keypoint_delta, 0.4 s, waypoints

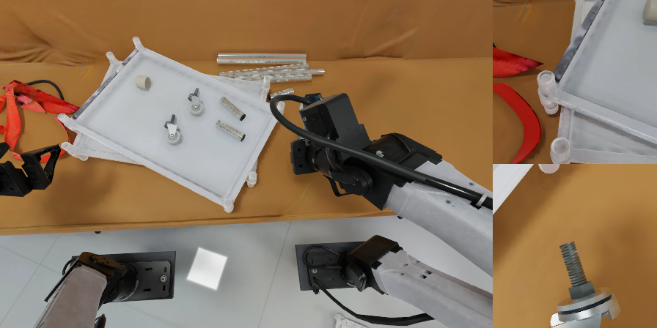R 146 471 217, -7 86 51, 99 -2 17, 37. L -390 400 178, 6 54 84, 100 -1 -6, 92. Camera 567, 3 93 36, 100 -4 0

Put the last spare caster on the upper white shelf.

R435474508472493474390496481 L500500500505500500496500501
